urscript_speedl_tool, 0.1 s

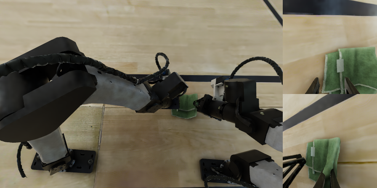R 241 511 242, -30 78 55, 88 45 -16, 9. L 147 534 266, 49 78 38, 87 -45 -19, 41. Camera 562, 4 88 48, 100 -4 0

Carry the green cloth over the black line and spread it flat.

speedl(in_tool([0.000, 0.000, 0.000, 0.00, 0.00, 0.00]), a=5) # right
rq_move(255) # right
speedl(in_tool([0.000, 0.000, 0.000, -0.01, 0.02, 0.00]), a=5) # left
rq_move(146) # left
